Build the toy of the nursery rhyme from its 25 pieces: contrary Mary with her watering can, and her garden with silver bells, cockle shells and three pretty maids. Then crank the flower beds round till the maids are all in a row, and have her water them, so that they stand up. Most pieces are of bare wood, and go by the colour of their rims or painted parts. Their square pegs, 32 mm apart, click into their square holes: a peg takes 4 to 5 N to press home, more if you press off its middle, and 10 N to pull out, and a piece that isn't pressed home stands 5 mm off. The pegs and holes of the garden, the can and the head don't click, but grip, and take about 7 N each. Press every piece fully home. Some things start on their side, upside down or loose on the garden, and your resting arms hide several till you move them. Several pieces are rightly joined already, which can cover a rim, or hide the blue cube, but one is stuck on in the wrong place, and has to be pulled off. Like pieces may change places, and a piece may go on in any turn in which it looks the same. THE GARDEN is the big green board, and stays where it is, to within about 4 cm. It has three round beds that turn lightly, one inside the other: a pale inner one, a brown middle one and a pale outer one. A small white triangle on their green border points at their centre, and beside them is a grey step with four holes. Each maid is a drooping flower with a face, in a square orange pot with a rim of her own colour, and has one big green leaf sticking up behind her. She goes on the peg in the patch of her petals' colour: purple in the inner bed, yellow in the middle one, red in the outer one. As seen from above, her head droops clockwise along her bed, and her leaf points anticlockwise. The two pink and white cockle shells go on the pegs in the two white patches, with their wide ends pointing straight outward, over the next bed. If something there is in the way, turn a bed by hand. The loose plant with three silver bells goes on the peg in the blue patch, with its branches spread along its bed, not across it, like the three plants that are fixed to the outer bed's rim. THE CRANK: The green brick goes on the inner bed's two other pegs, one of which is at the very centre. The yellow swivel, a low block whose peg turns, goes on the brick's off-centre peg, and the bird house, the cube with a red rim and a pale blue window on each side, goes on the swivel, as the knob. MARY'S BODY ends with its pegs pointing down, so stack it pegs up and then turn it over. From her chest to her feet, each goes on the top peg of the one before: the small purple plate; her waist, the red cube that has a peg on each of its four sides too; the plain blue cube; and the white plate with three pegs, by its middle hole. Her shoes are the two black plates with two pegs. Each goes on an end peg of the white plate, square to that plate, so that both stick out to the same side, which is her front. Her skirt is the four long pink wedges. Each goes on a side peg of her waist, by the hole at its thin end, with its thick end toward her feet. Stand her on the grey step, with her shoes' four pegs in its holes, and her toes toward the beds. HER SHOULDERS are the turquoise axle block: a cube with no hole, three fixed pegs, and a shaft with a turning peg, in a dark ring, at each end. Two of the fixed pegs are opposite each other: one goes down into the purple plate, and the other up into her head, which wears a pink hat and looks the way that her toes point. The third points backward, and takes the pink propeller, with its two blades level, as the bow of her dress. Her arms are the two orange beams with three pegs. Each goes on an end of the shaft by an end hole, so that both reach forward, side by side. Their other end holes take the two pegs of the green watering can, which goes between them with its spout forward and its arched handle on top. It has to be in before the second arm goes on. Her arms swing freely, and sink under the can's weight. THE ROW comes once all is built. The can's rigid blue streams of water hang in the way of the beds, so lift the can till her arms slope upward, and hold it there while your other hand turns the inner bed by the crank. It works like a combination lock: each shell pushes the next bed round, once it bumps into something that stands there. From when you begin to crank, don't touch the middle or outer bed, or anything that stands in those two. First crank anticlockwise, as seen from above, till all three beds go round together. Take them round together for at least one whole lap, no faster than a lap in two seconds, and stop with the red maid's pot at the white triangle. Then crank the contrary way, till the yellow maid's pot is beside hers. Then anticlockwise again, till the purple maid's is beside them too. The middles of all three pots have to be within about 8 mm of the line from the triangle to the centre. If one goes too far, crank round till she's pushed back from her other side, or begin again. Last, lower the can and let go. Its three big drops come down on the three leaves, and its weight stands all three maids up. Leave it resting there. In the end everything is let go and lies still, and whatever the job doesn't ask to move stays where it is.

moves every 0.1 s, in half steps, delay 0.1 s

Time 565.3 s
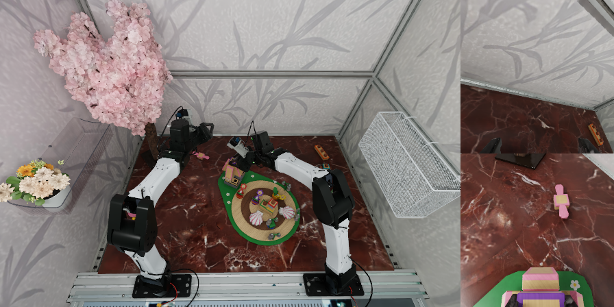C550 R502688397425557534543503590030 L478652413541526588577438483055

R510546490491502489490
R511548489490502490490
R511550489489502489490
R511550489489502489490
R511550489489502489490
R511550489489502489490
R511550489489502489490
R511550489489502489490
R511550489489502489490
R511548489489502489490
R507516492493502495490
R502480499498500501490
R497474500503500498490
R494468502508502494490
R494470502506502495490
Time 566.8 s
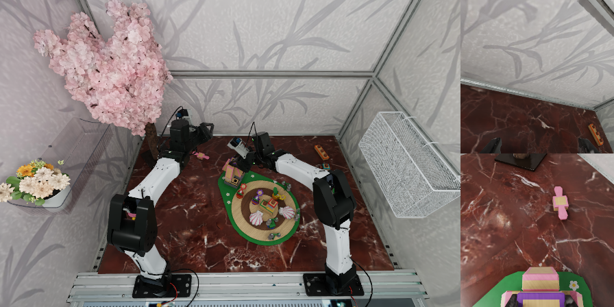C550 R502688397426558535544502590030 L478652413541526588577438483055

R494470502508502497490
R494468502507500499490
R495468504507500502490
R494468502507498502490
R494468502507498502490
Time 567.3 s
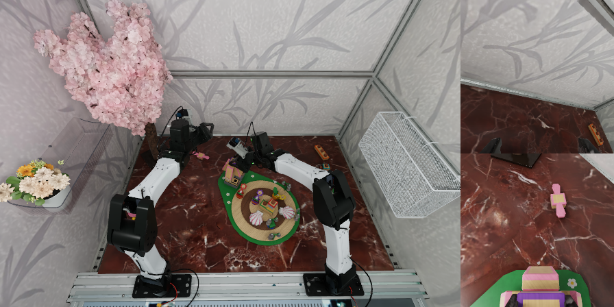C550 R502688397428559536545501589030 L478652413541526588577438483055

R494468502507498502490
R495468504507498502490
R494468502507498502490
R495470504507498502490
R495470504505498503490
R494470502505498503490
R494470502505500503490
R494470502505498503490
R495468504505498503490
R495468504505498503490
R495468504505498503490
R495472504505500503490
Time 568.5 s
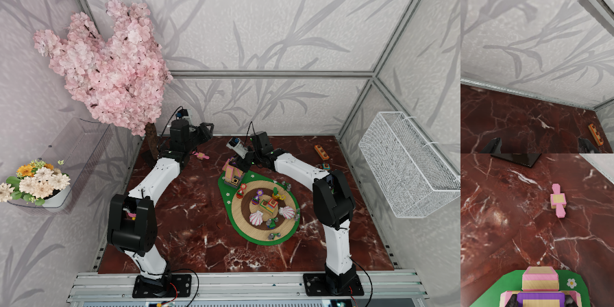C550 R502687397428559536545500589030 L478652413541526588577438483055

R497476502
R496476501
R497476502
R496476501
R497476502
R497476502
R497476502
R496474501503500498490
R494472502499500493490
R494470502499498488490
R494480502496498485490
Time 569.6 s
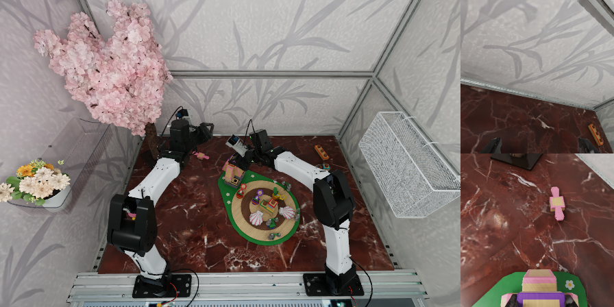C550 R501683398429560536545499589030 L478652413541526588577438483055

R499498496491498482490
R502510493488500479490
R504512492490500485490
R505510491493500488490
R505508491495500494490
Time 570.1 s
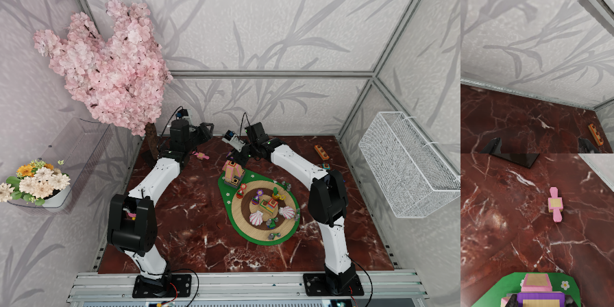C550 R501682398434567534544499590030 L478652413541526588577438483055

R503504495
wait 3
R503508498499500498490
R506516495498500497490
R508522494496500495490
R509526493495500494490
R508522494496500495490
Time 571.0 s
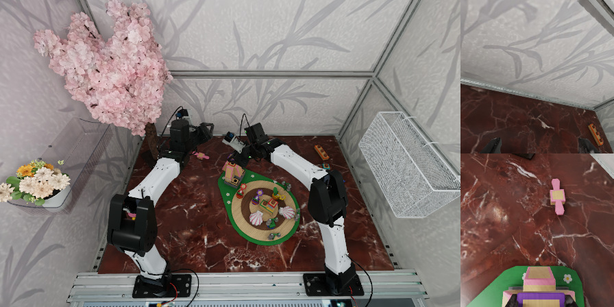C550 R501683398435569533544499590030 L478652413541526588577438483055

R506518495
R506518495
R505516496
R505516496
R505514496
R505514496
R505514496
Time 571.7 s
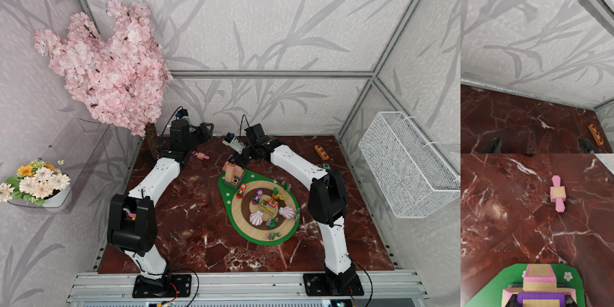C550 R501684398435569533544499590030 L478652413541526588577438483055

R503512498
R503508498
R503508498
R503508498
R503508498
R503508498
R503508498
R502506499
